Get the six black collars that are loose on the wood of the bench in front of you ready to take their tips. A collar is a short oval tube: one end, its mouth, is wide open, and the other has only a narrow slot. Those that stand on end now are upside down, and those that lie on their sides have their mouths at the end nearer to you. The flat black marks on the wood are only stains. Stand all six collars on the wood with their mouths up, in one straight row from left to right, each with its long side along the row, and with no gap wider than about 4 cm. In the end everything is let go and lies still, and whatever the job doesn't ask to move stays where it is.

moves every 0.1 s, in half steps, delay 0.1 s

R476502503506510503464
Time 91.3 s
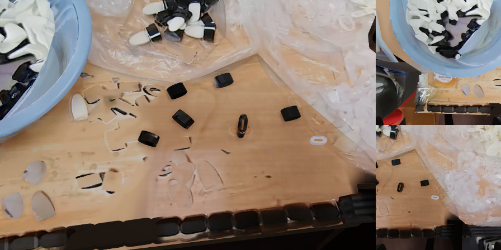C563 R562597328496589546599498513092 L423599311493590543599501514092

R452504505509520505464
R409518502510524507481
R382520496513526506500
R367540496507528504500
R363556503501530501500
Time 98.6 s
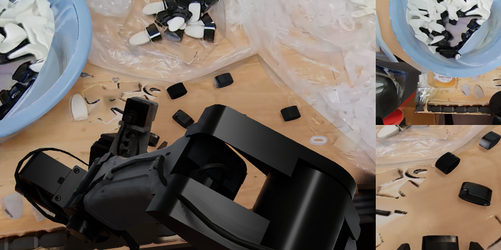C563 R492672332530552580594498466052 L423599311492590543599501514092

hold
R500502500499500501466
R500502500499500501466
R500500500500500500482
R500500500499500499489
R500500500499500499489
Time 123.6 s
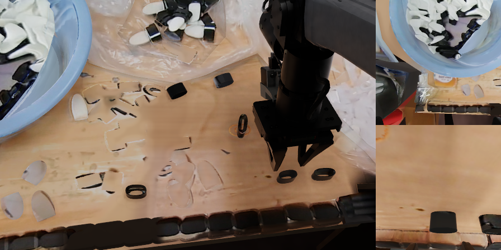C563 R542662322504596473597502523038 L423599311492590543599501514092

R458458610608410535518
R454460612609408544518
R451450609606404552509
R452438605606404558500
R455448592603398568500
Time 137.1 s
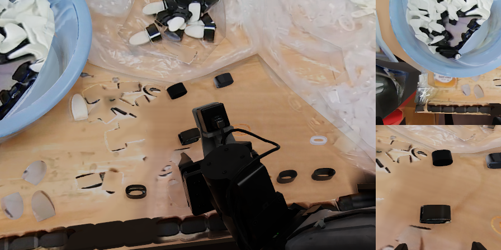C563 R512667326472557577594499535056 L423599311492590543599501514092

R493478510509500505500
R493480510509500505500
R495482509507500504500
R496486507
R497492503
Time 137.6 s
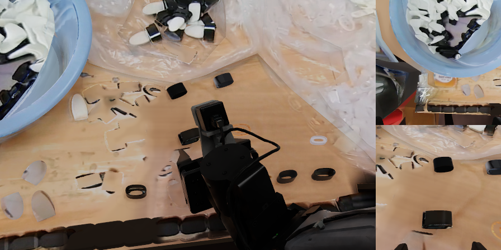C563 R512665327471555579594499535056 L423599311492590543599501514092

R497494503
R499494501
R499496501
R499496501
R499496501
R499496501
R499496501
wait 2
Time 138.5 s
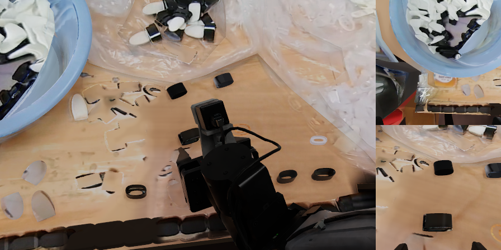C563 R512664327471554579594499535056 L423599311492590543599501514092

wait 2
R494510513
R487522526
R481534536500498500500
R475542542
R479528538502496504500
R480518531503496505500
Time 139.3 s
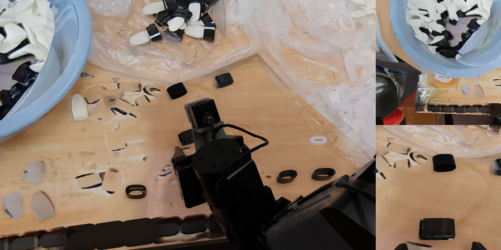C563 R510670330473556578594497535056 L423599311492590543599501514092

R483506519503496508500
R485504514502496507500
R490506508
R493508507
R495510506
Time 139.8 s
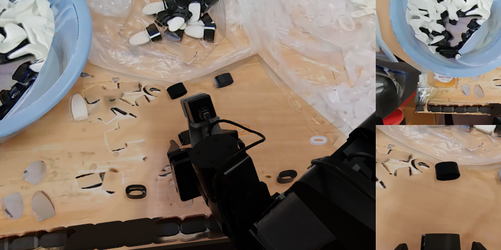C563 R508671333471553580594498535056 L423599311492590543599501514092

R496512504497498500495
R497510503497498500495
R496506502
hold
hold
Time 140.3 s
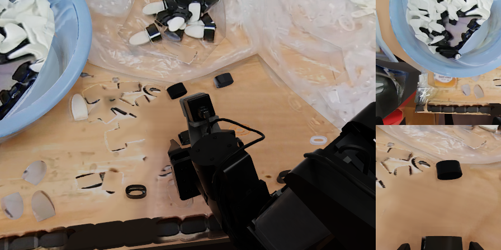C563 R508672333470554579593499536051 L423599311492590543599501514092

hold
R501500499500500500470
R501500501500500500470
R501500499500500500485
R501500499500500500488
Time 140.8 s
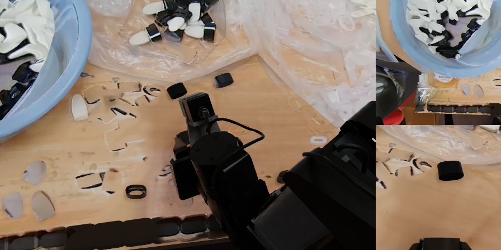C563 R508672333469554579593500537034 L423599311492590543599501514092

R501500499500500500488
R500500500500500500488
R509496490491500492490
R519492479482500487490
R524482468472506483490
R526474462464510484490
R523480453454514480490
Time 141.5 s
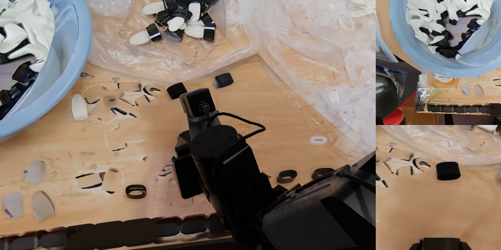C563 R508668333471558576593499536034 L423599311492590543599501514092

R528494442443516476490
R531510426432516471490
R535516410422514467490
R537524396410516462490
R540528383400518459490
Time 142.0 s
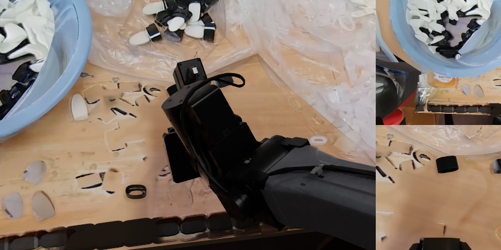C563 R508660330482579559595500530034 L423599311492590543599501514092

R541526373389520456490
R546520359380524454490
R542496355369528457490
R537472354360532458490
R530476368368530462490
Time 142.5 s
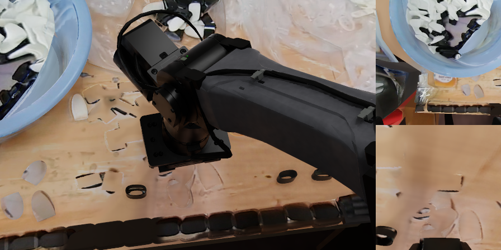C563 R504660321498600508598500522034 L423599311492590543599501514092

R529480381376528464490
R530508401408518471490
R526526424436512478490
R515536460470504489490
R498540496496500499490
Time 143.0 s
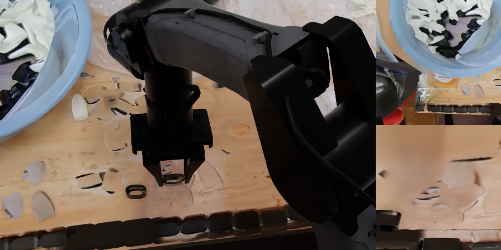C563 R502665314506592461599499512034 L423599311492590543599501514092

R501526499
R511516488496498496490
R523508472487498491490
R529506462482498487490
R532504459481500485490
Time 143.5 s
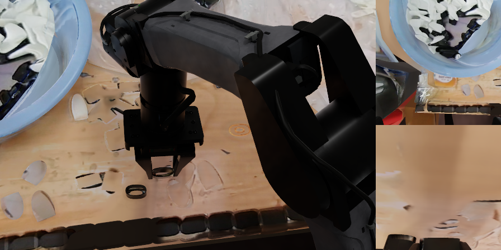C563 R498669318500594467599504512034 L423599311492590543599501514092

R533504457479500484490
R530502460481500485490
R528498466482500487490
R523494472485500489490
R516492479491500492490
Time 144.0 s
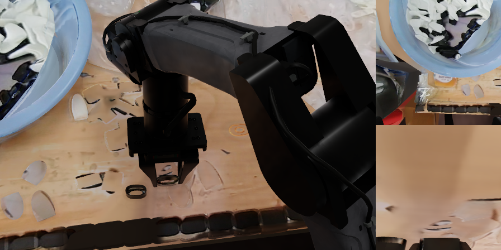C563 R500671315503593462599501512034 L423599311492590543599501514092

R511492485494500495490
R507496493
R503496497
hold
hold
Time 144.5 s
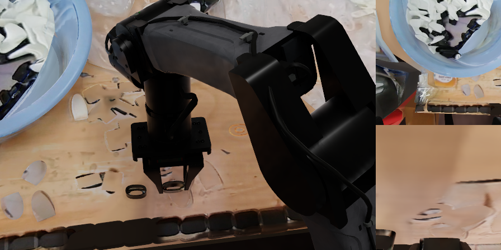C563 R502670313506591459599499512034 L423599311492590543599501514092

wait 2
R500508500499500501490
R503516497494500500490
R503516497496500499514
R501514499497500500512
R499510499499500501508
R497506500
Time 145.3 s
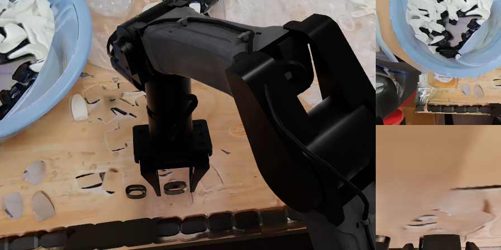C563 R503671313507590457599498512045 L423599311492590543599501514092

R496506502
R496506502
R495468509506500505500
R492430517512498505500
R484414569550490513500
R474402622592482521500
R467400656626478530500
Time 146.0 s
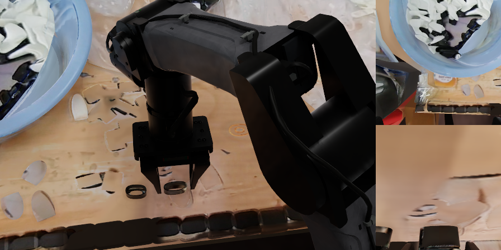C563 R503668315507592463599498514045 L423599311492590543599501514092

R461408672642476536500
R462422665639478536511
R456422662635480538511
R459412654630482541506
R460394649627484544500
